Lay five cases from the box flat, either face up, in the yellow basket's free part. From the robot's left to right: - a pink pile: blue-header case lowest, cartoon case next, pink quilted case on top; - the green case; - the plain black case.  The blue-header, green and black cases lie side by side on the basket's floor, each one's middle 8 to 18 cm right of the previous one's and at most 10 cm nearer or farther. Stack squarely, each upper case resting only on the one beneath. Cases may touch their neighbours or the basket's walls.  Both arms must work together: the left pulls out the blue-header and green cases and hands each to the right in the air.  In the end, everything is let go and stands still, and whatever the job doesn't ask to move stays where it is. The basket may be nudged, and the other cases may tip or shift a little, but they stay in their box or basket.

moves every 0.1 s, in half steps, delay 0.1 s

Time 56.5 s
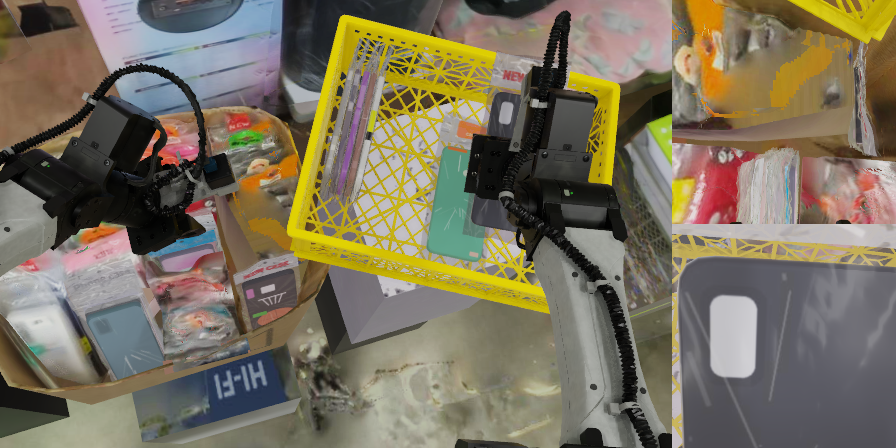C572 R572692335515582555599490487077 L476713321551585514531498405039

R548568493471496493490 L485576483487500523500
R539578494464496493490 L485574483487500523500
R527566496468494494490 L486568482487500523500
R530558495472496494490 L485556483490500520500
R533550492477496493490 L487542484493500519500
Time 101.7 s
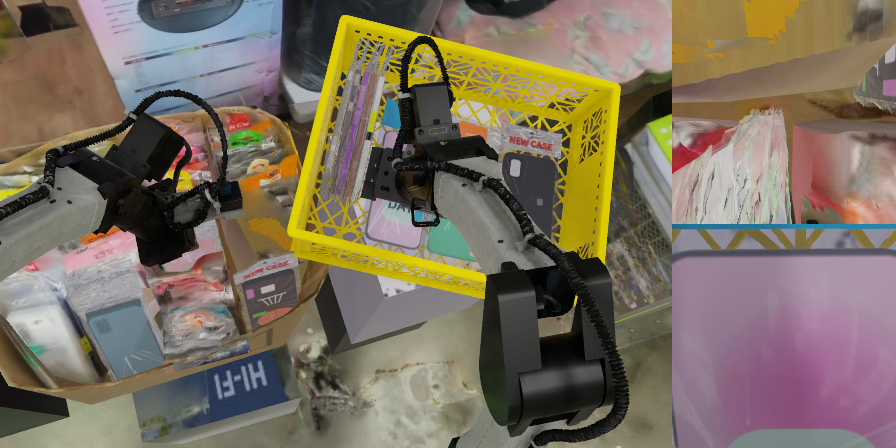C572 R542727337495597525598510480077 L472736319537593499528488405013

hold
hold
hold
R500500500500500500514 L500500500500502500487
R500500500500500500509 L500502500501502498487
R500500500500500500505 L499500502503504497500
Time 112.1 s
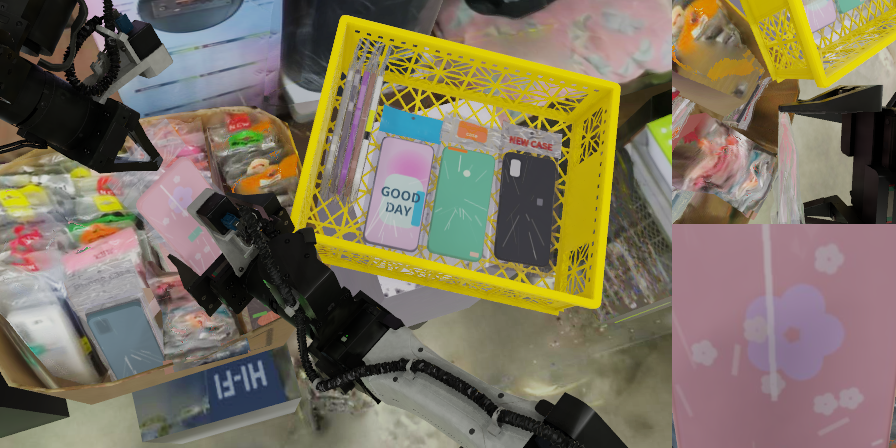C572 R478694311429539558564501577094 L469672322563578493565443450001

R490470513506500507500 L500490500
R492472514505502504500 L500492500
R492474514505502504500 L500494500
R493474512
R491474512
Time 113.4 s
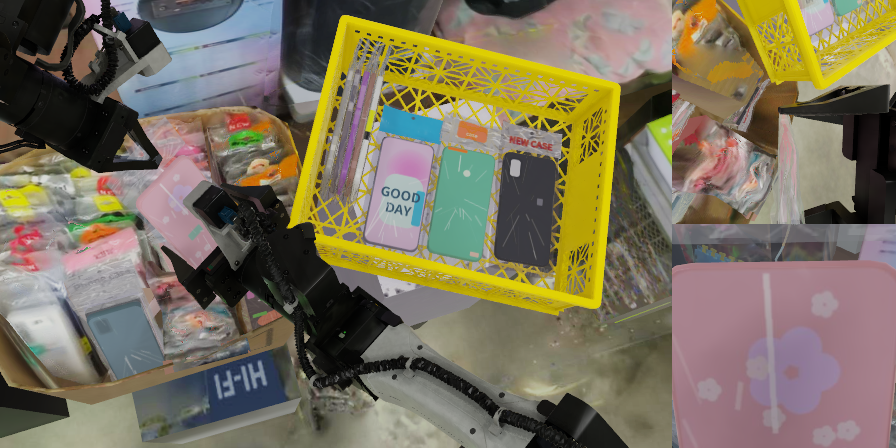C572 R476691313428536559564501577094 L469671322563577494565443449001

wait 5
R499498502500500500474 L500500500
R500500500500500500474 L498504499
R501500498500500500485 L498504499
R502502501500500500492 L499504497
R502502501500500500492 L499504497
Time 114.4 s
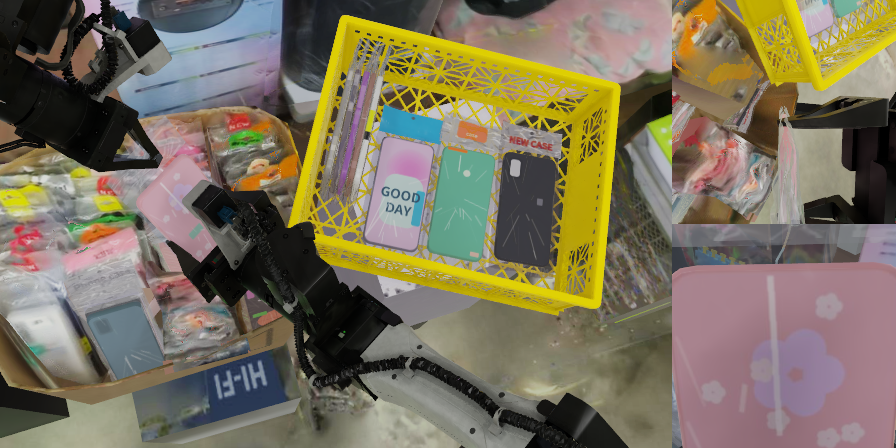C572 R476690313428536559564501577076 L469671322563577494565443449000

R502502501500500500492 L499504497
L499504497
L499504497
L499504497
L499504497
L499504497
L498506499
L498504499
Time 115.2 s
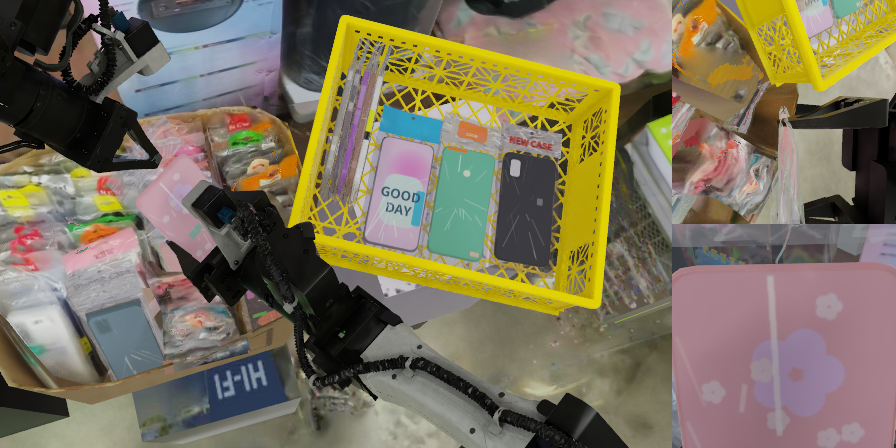C572 R476690313428536559564500577076 L469671322564577495565443449000

L498504499
L498504499
L500504500
L501504498
L499504497
L498504499
L501504498
L501504498
L501504498
L498504499
L500504500
L501504498
L501504498
L500504500
L498504499497500501534
L500504500497500501534
L500504500497500501522
L498504499
L498504499
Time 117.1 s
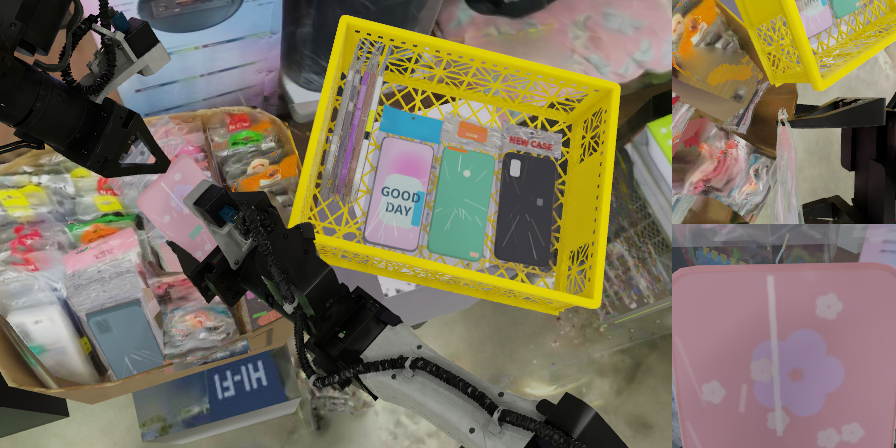C572 R476691313428536559564502577076 L469671322564577495564443449033

L498504499
R515480517494502487490 L486492497501498498500
R527460534485506479490 L472480495503496497500
R526456534485506479490 L472480494503496497500
R533456536483516483490 L468474494506494496500
R540482530478524481490 L468474490507496494500
R549490539475534482490 L482508497513506501506
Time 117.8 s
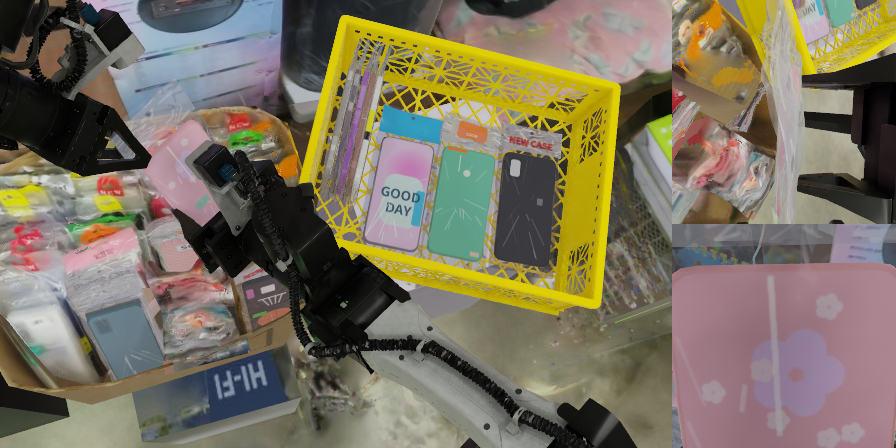C572 R479685320434544561569502572075 L465666321566575499565443450033

R555488551476546484490 L499536504519516505506
R556500554475550486490 L515564510524526511500
R557510552475552486504 L521576519529528513500
R561510554475554488500 L524576522534530518500
R563502554476556489490 L524574522538532517500
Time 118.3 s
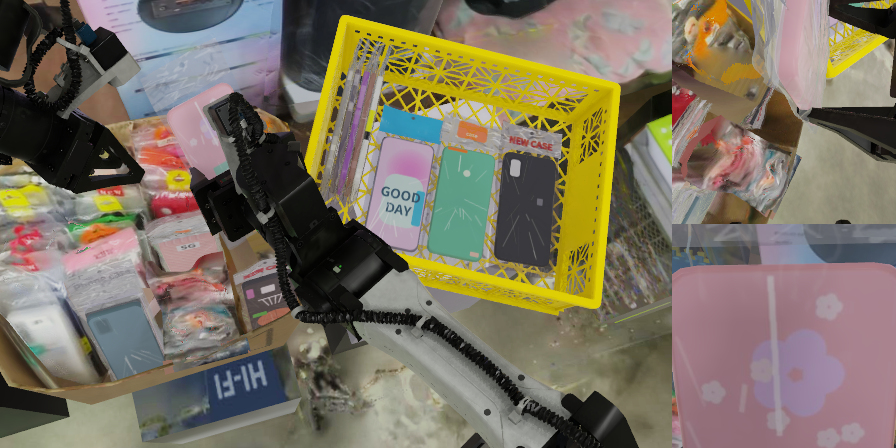C572 R485682330453554570585505553075 L463673320565576499561447442039

R563496554478558489490 L521570523540532518500
R563496553478558489490 L521570523542532519500
R565498549479556488504 L520570525542530519500
R567502548477556487500 L521570523542530519500
R574504542477556487490 L520568525542530519500
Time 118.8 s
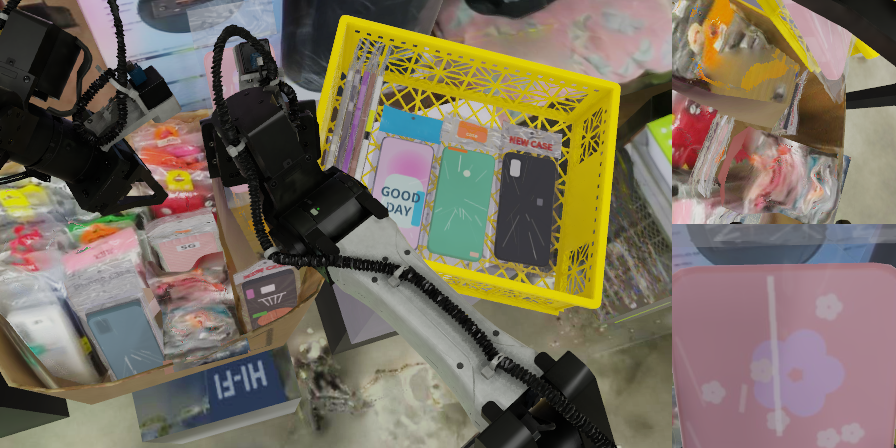C572 R492680343478562575597506523075 L467687320559581501552462424039

R581506536475556488490 L520568527542530519500
R598514512472548489490 L520560527540528518500
R612522492472538489504 L518558526537526516500
R615526476471530491500 L516552525532524517500
R610524466474522494490 L515558523530522516500
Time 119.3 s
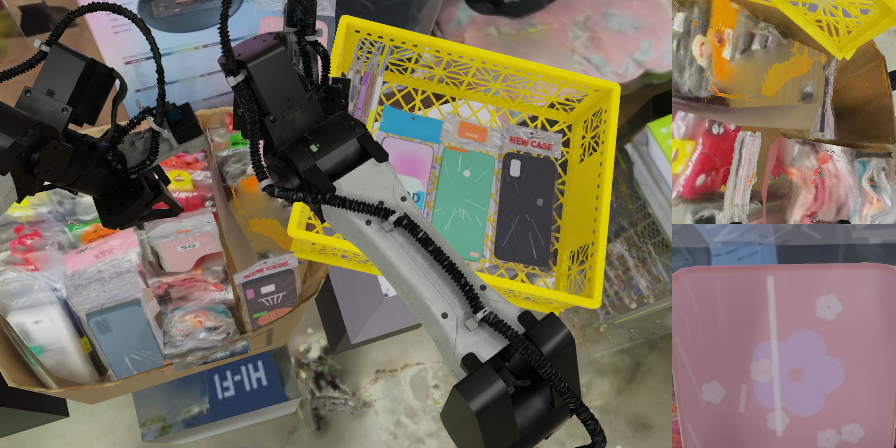C572 R505681351500571571600505495075 L470697321554584506541480411039

R605522455475514497490 L514564520528522517500
R603518446475510499490 L515574517525522518500
R596504445477506504504 L513576516519518518500
R592500446479504505500 L511582517514516518500
R590506445479500505490 L507590516507514520500
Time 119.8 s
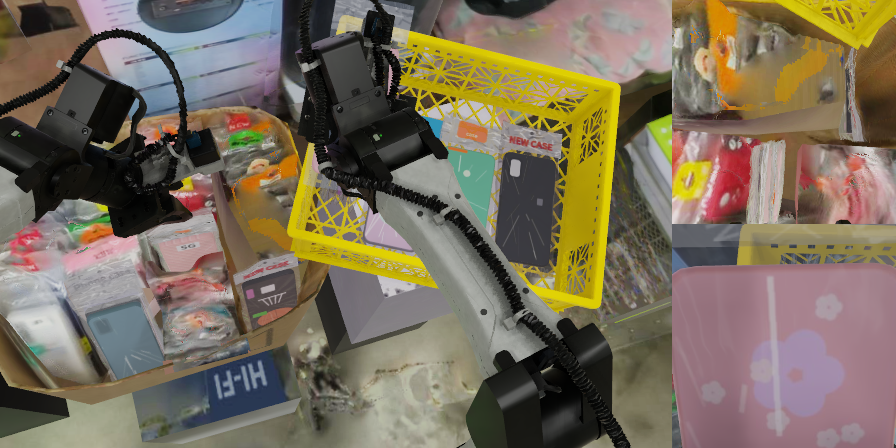C572 R524688348508579561598504482075 L473704322552585511531494405039

R582522444474498505490 L505594510503510520500
R575538445470496505490 L502592505499508519500
R564544446467494507504 L501588503497508518500
R543560450467490508500 L499586502493506517500
R524570454464488510490 L498588499491504518500
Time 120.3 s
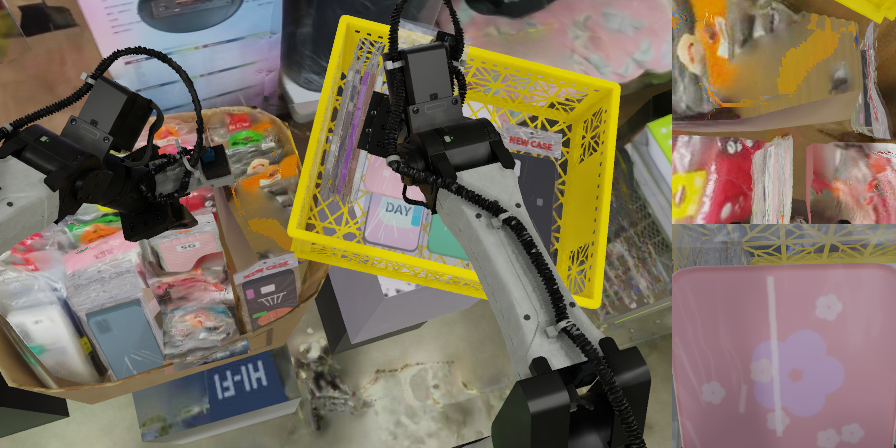C572 R541694344507585551597506476075 L473714323548587509526495404039

R508580458463488511490 L497586497491504518500
R499588463464488510490 L497570497493504517500
R497590464465490508504 L499556497497504514500
R495576470472492506500 L499544497499504513500
R495548479481492505490 L499542497499504513500
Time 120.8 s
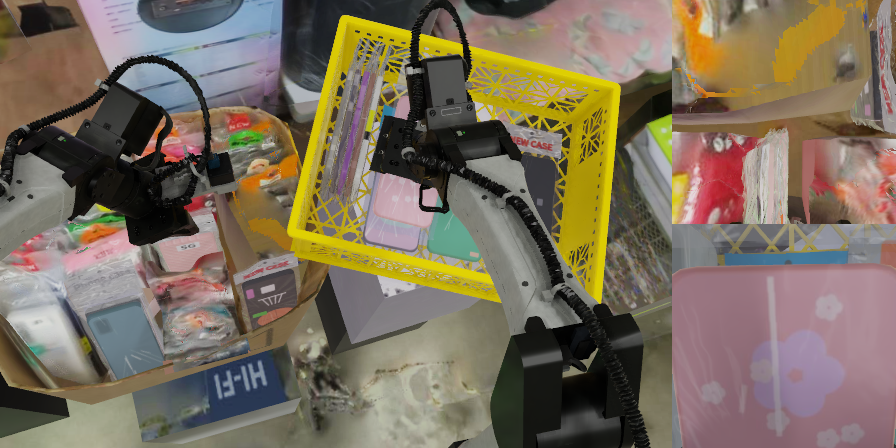C572 R544709340501593537597508477075 L473720323545589505526492404039

R496536483485494505490 L499542497499504513500
R496534483486494503490 L499542497499504513500
R496536481486494503504 L499542497498504512500
R498536478484494502500 L499542497498504512500
R498532478484494502490 L499542497498504512500
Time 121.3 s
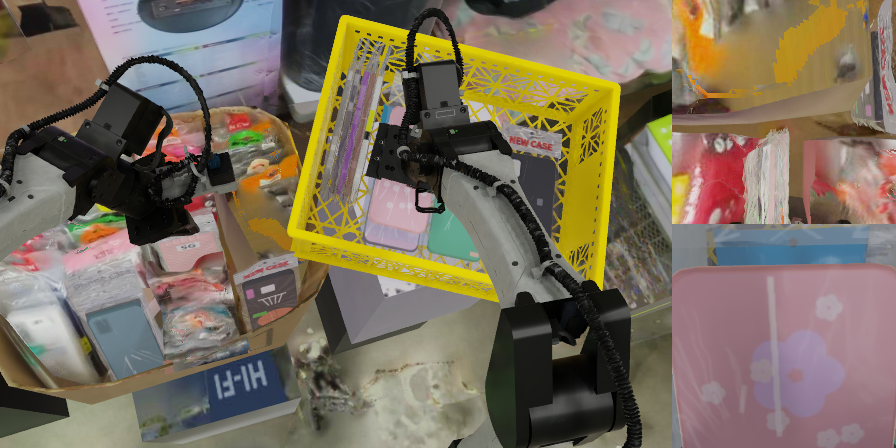C572 R543715340499594533597509478075 L473720323545589505526492404039

R499530480484494502490 L499542497498504512500
R499530480484496502490 L499542497498504512500
R500528478485496501504 L499536497500504511500
R500520478487496501500 L499518502502502507500
R500514478489496502490 L500504504
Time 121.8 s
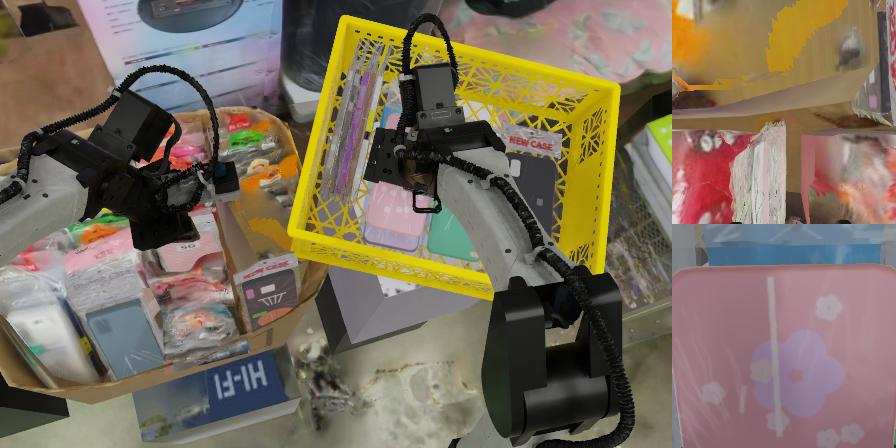C572 R543719340498595530597509478075 L473725322541591503525492404039

R500512478489496502490 L500500506
R501512477489496502504 L500500504
R501512477487496499500 L500500504
R501512475487496499490 L500500504
R501512475487496499490 L500500504
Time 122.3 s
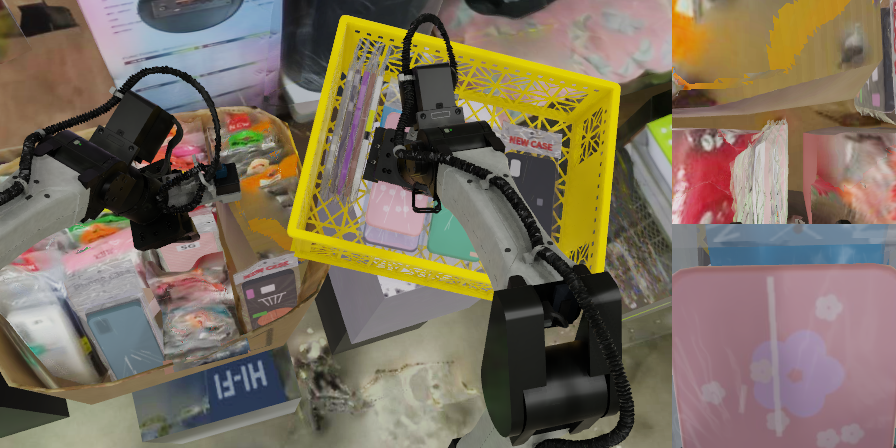C572 R542719341498595531597509478075 L473725322541591503525492403039

R501512475487496499490 L500500504
R503512475487496499504
R503512475487496499500
R501512477487496499490
R501512477489496500490
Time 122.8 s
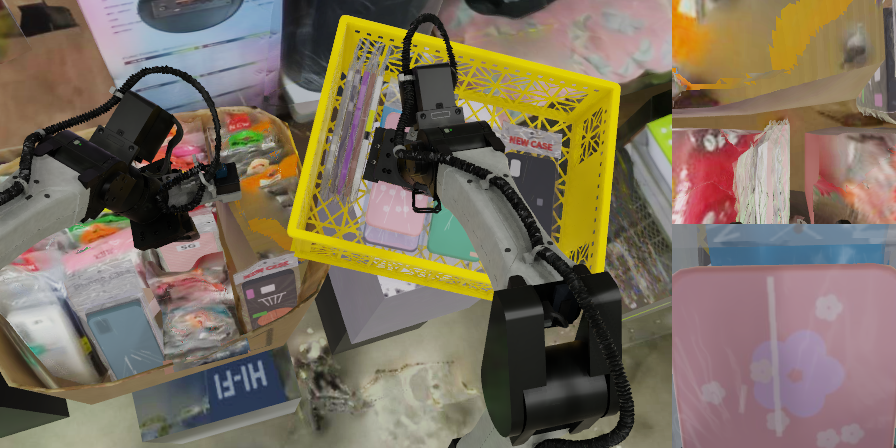C572 R542719341498595531597509479075 L473726322541591504525493403039

R502512477487496499490
R502512477489496500504
R502510479489496500500
R502510479489498500490
R502508479489498500490
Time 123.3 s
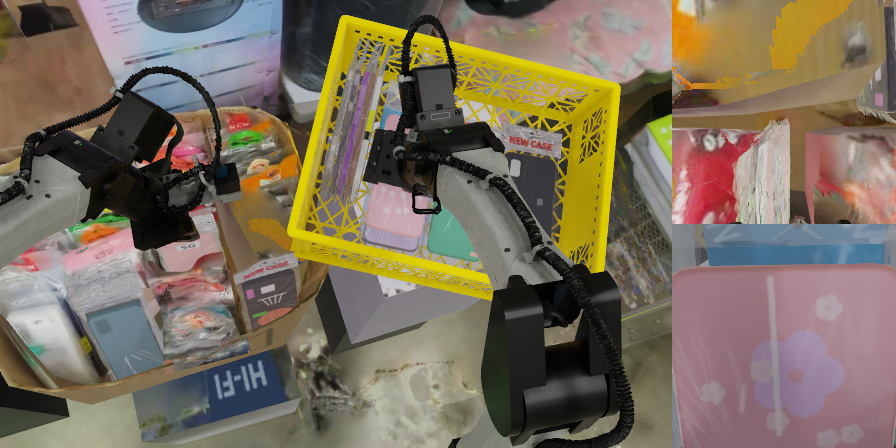C572 R542719340498595530597509479075 L472726322540591504525493403039

R502508479489498500504
R502508479489498500500
R502508479489498500490
R502508479489498500490
R502508479489498500504
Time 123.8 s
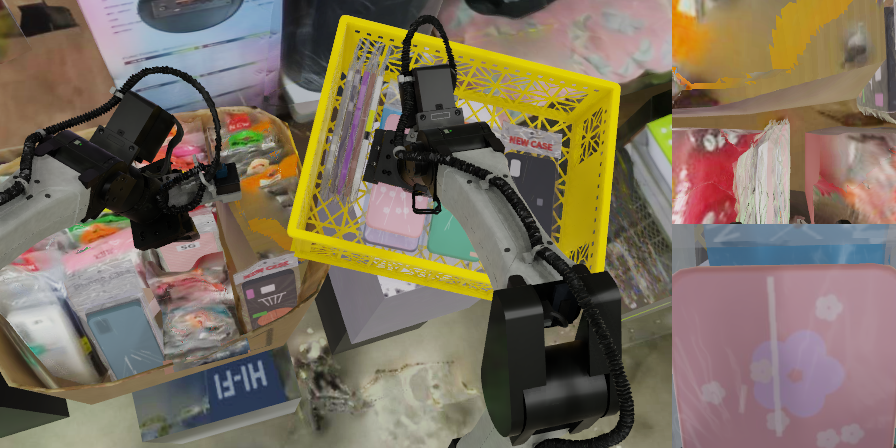C572 R542719340498595530597509479075 L472726322540591504525493403039

R501508481491498501500
R501506486493498502490
R501504492
R502504494
R501502496498500499504
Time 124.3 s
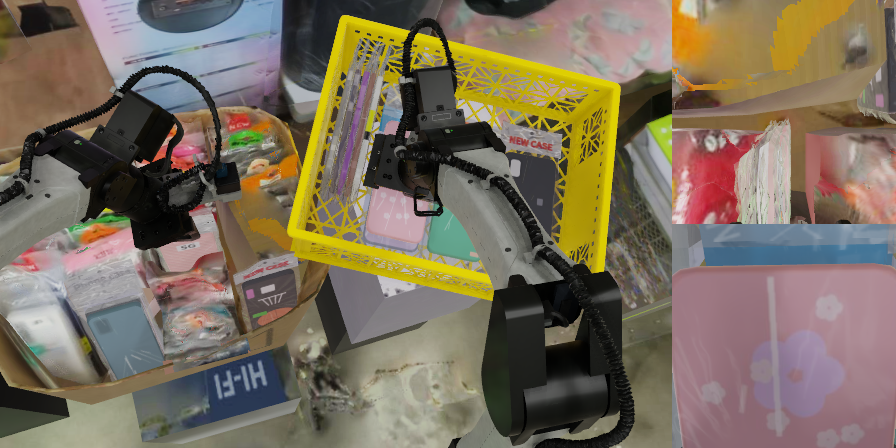C572 R542720338497596527597509479075 L473726322541591504525493403039

R501502496
R501502496498500499490
R501506496 L499506497497500501481
R500510496498500499504 L499512497497500501481
R500514496 L498516495495500502490
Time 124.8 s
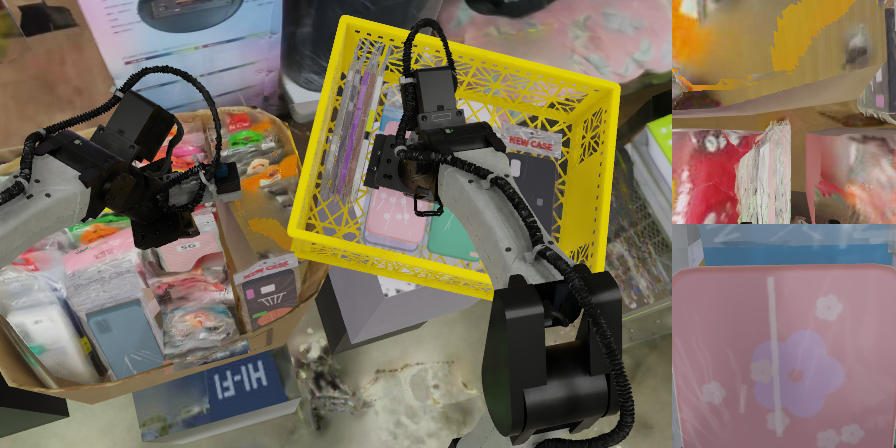C572 R542720338497596527597509480075 L473726323540591504525493403026

R500518496498500499490 L498518495
R498518499 L496518494495500502500
R497514503503500499504 L498514495
R495512507 L498516495495500502500
R494512510506500500490 L496518494
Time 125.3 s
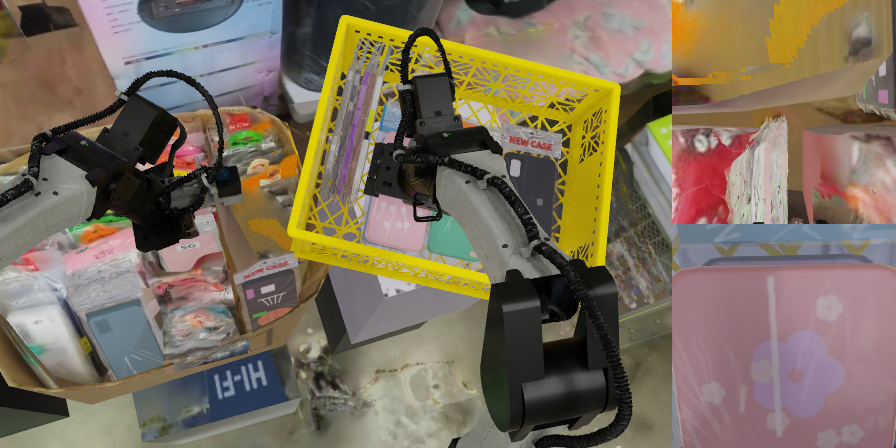C572 R543723336497597523598508479075 L472729322539592501525491404021

R495510513506500500490 L496516494
R497510514506500500490 L496516494495500502500
R497512514506500500504 L495518492495500502500
R495510513506500500500 L495520492494500504500
R495506513506500500500 L494524489492500503500
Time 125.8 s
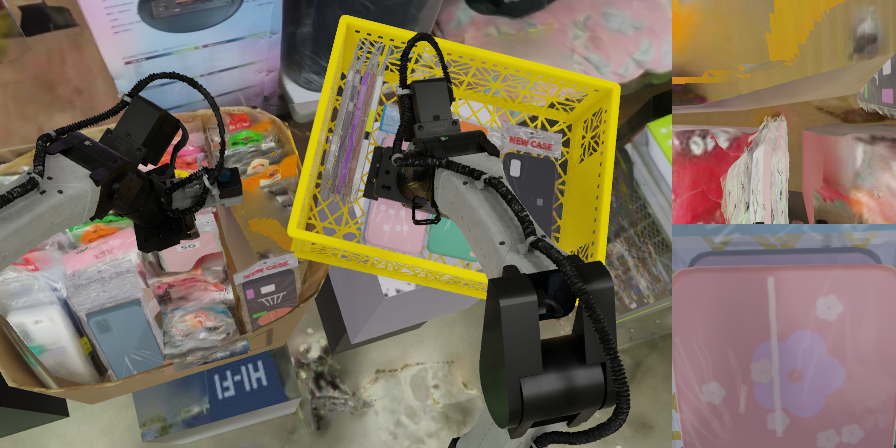C572 R543726336497597523598508479075 L472731322539592501525490404021

R495502513506500500490 L492530486492500505500
R495500513506500500490 L491532484490500505500
R495500513506500500490 L489538483489500506500
R496500511506500500504 L488542480486500508500
R500500500500500500500 L500500500500500500500
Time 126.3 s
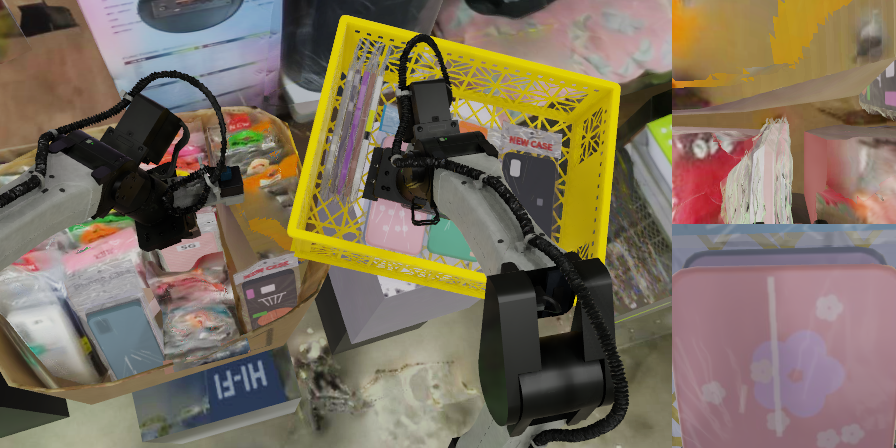C572 R543726336497597523598508479075 L473731323539592501525490404021

R500500500500500500490 L500500500
hold
R498500499500500500504
L499498497
R497500501500500500490 L500494500
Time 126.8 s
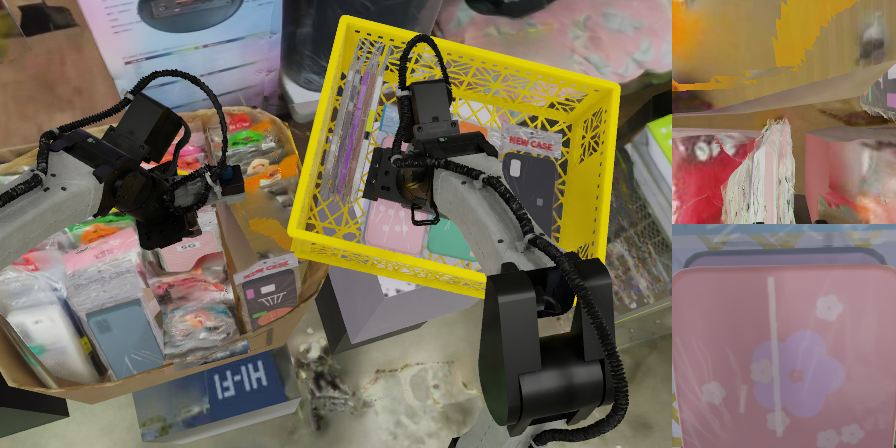C572 R543726336497597523598508479075 L473731323539592501525490404021

L500492500503500499500
R498500499500500500504 L500490500
L499492497501500498488
R498500499500500500490 L497494497500500500488
L497494497500500500494
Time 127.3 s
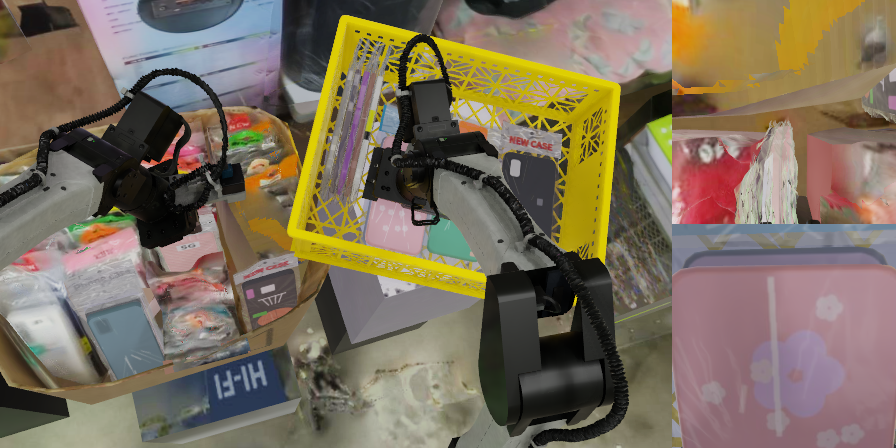C572 R543726336497597523598508479075 L473731324539592501525491404011

R497500501500500500504 L497494497
L497494497
R500500500500500500490 L499494497
L497494497
R500500500500500500504 L499494497
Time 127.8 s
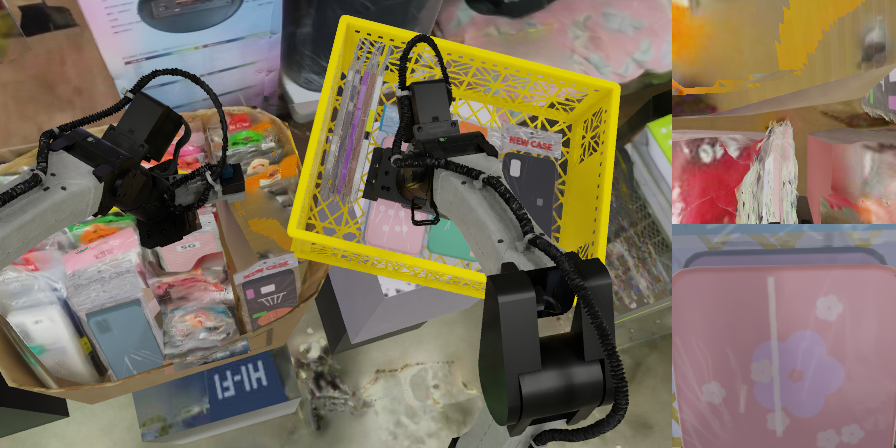C572 R543726336497597523598508479075 L473731324539592501525491404008

L499494497
R498500499500500500490 L497494497
L497494497
L499494497
R500500500500500500504 L499494497
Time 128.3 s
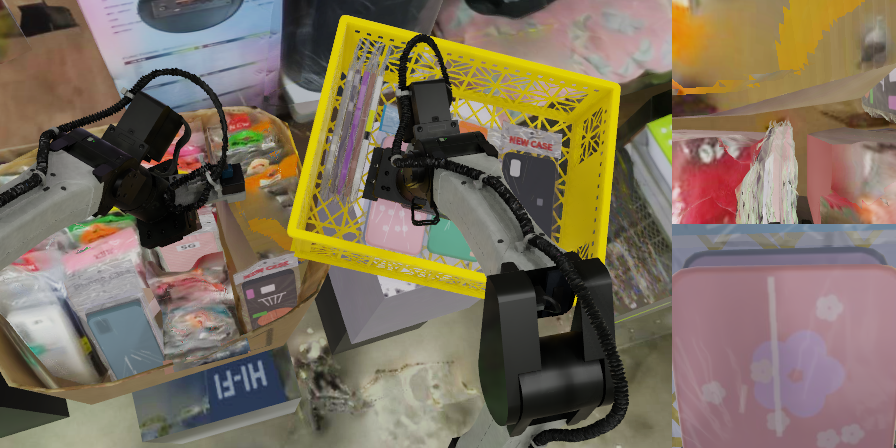C572 R543726336497597523598508479075 L473731324539592501525491404008

L497494497
L499494497
R500500500500500500490 L499494497
L497494497
R500500500500500500504 L497494497
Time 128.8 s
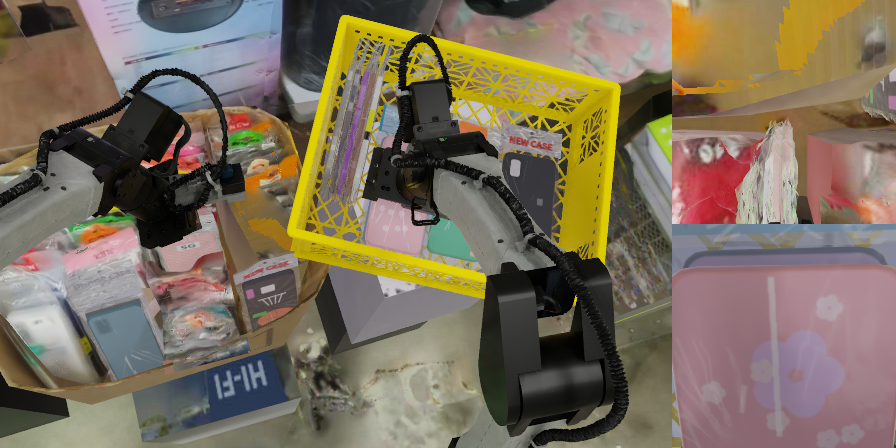C572 R543726336497597523598508479075 L473731324539592501525491404008

L499494497
R500500500500500500490 L499494497
L497494497
R500500500500500500504 L497494497
L497494497
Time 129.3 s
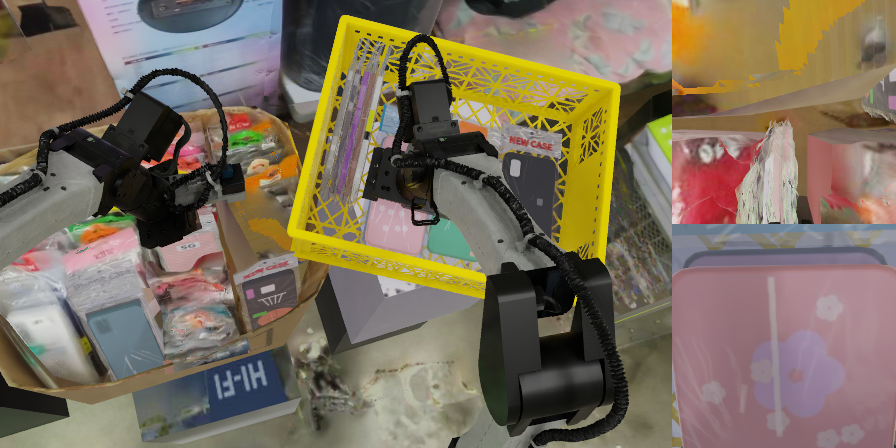C572 R543726336497597523598508479075 L473731324539592501525491404008

L499494497
R500500500500500500490 L499494497
L499494497
L497494497
R500500500500500500504 L499494497
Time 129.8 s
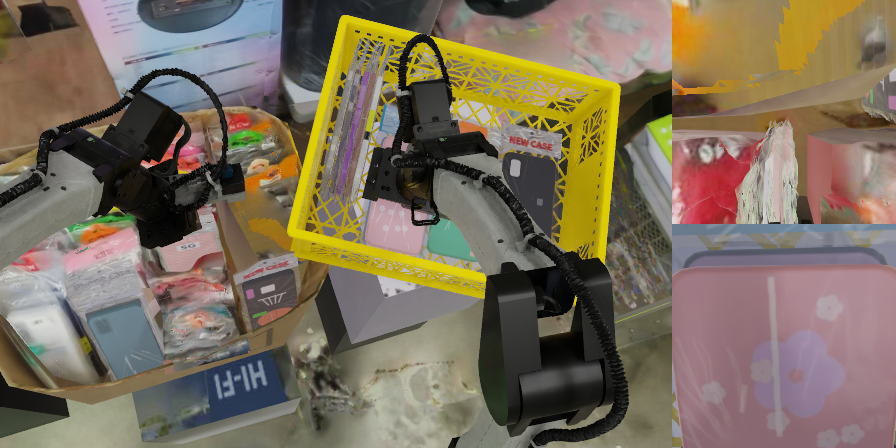C572 R543726336497597523598508479075 L473731324539592501525491404008

L499494497
L499494497
R500500500500500500490 L499494497
L499494497500500500506
R500500500500500500504 L499494497500500500506
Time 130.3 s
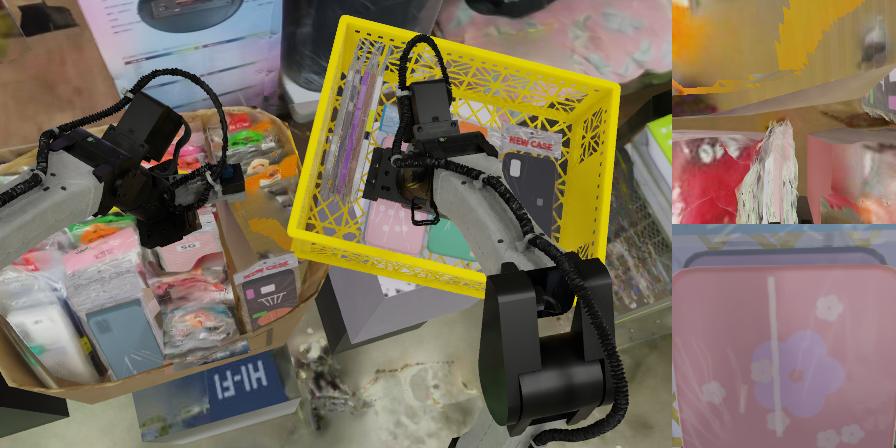C572 R543726336497597523598508479075 L473731324539592501525491404009

L499494497
R500500500500500500490 L498494499
L500494500
R500500500500500500504 L500494500
L500494500503500499494
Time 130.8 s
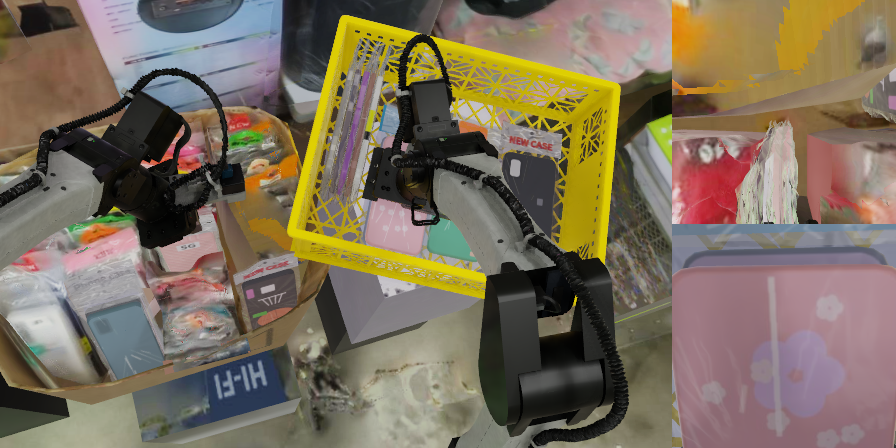C572 R543726336497597523598508479075 L473731324539592501525491404013

L500494500503500499494
R500500500500500500490 L500494500
L499494497
L499494497
R500500500500500500504 L497494497
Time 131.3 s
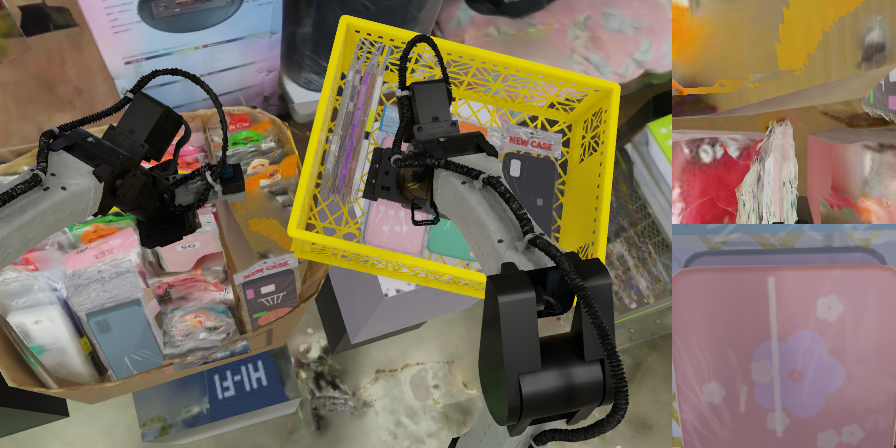C572 R543726336497597523598508479075 L473731324539592501525491404005

L497500497500500500500
L498506495497500501500
R500500500500500500490 L496508494
L497514492
R500500500500500500504 L495518492495500502500
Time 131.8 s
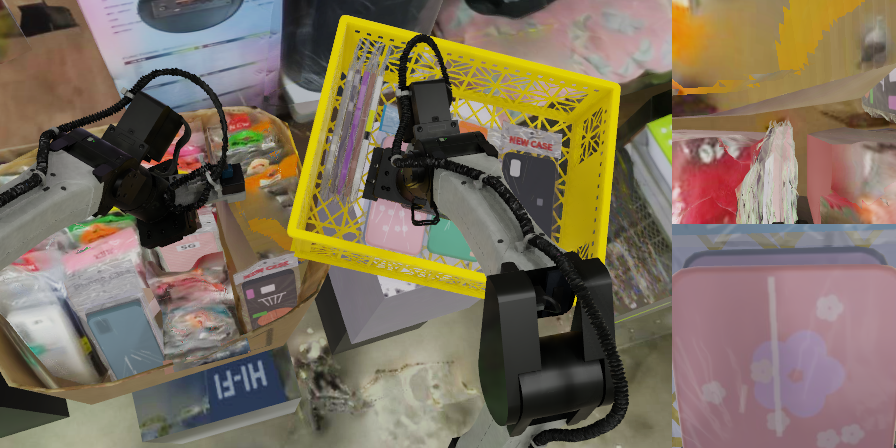C572 R543726336497597523598508479075 L473731324539592501525491404005

L495520492494500504500
R500500500500500500490 L494526489494500504500
L494532489492500505500
R500500500500500500504 L494534489492500505500
L492538486490500505500
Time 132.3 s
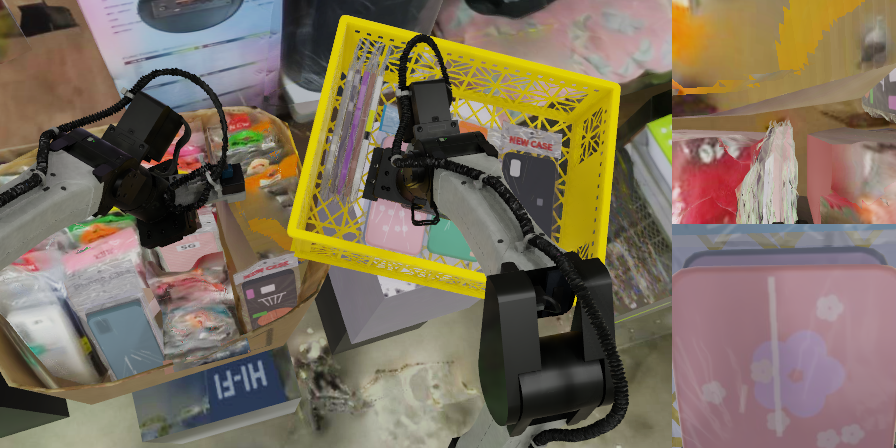C572 R543726336497597523598508479075 L473731324539592501525491404005

L492544486489500506500
R500500500500500500490 L492544486489500506500
L492540488492500505500
L494532489492500503500
R500500500500500500504 L495530490492500503500
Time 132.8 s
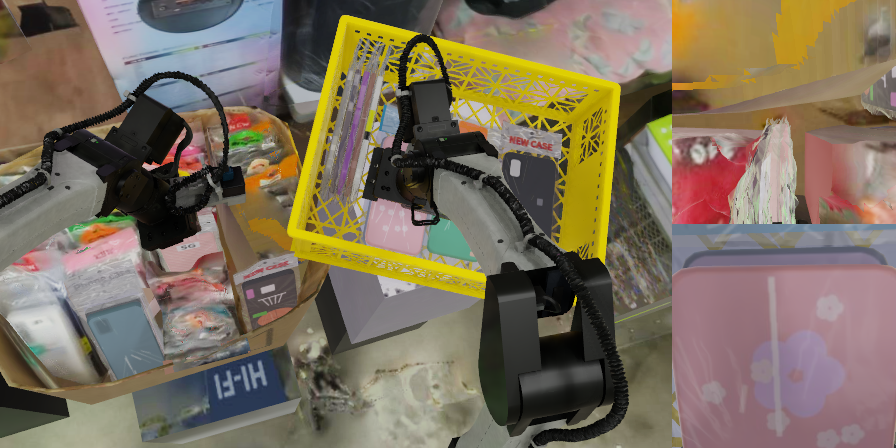C572 R543726336497597523598508479075 L473733323538592500525489404005

L494530489492500503500
L494530489492500503500
R500500500500500500490 L494530489492500503500
L494530489492500503500
R500500500500500500504 L494530489492500503500
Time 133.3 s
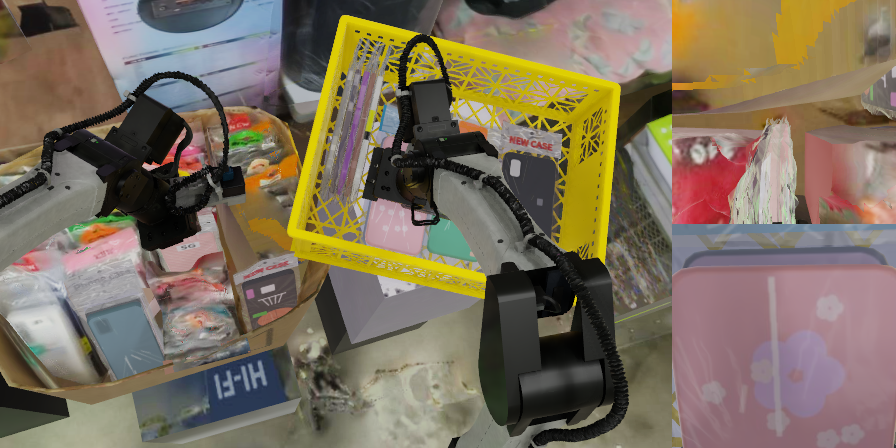C572 R543726336497597523598508479075 L473733323538592500525489404005

L494528489492500503500
R500500500500500500490 L495520492495500502500
L496512494
R500500500500500500504 L496508494
L496508494
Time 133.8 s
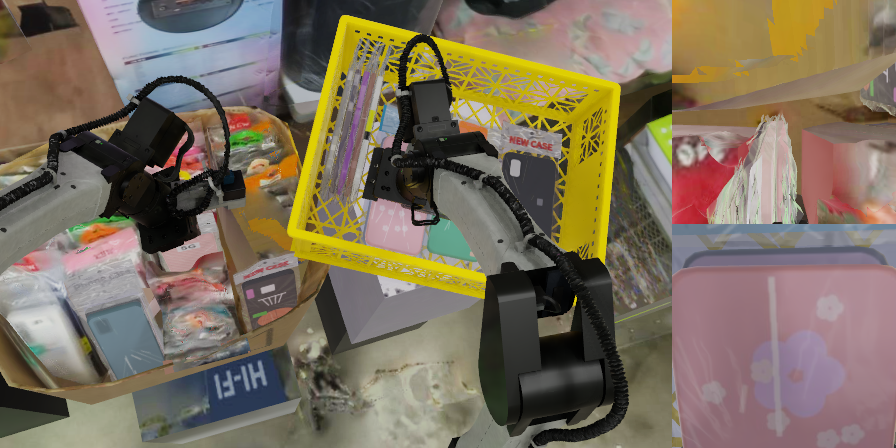C572 R543726336497597523598508479075 L473735322537593498525487404005

L496508494
R500500500500500500490 L496508494
L496508494
L496508494
R500500500500500500504 L498506495
